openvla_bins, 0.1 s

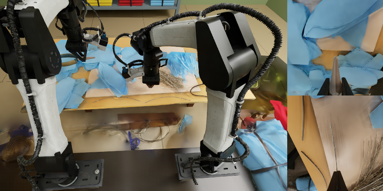R 29 -44 649, 1 58 82, 2 -82 58, 1. L -253 -160 619, -3 59 81, 12 80 -58, 18. Camera 548, 3 -58 -82

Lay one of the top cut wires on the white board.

128 130 130 128 128 128 0 128 128 128 128 128 128 0
